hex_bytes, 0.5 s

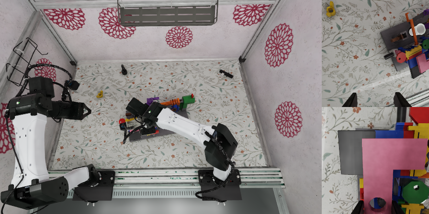R -96 766 267, -27 95 12, -20 -18 96, 28. L -335 636 293, 29 89 36, 95 -22 -22, 44. Camera 905, -1 90 44, 100 2 0

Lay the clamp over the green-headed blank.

7FB7FA80080A7EC800FFF80080080080080080084F
